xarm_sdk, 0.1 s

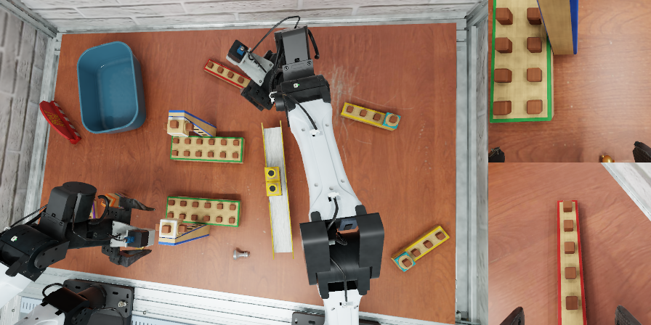R 570 -77 79, 35 64 -69, 88 -48 0, 68. L 197 149 82, -1 -52 -85, -100 0 2, 93. Camera 318 -181 696, 9 17 -98, 7 -98 -17
right.set_servo_cartesian([570.1, -77.0, 78.6, 180.0, -46.7, 61.5])
right.set_gripper_position(617)
left.set_servo_cartesian([196.5, 149.2, 81.8, 178.9, -31.2, -89.2])
left.set_gripper_position(842)

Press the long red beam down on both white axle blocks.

right.set_servo_cartesian([570.6, -74.9, 62.1, 181.0, -45.7, 62.7])
right.set_gripper_position(623)
left.set_servo_cartesian([196.6, 149.5, 81.5, 178.9, -31.1, -89.2])
left.set_gripper_position(846)
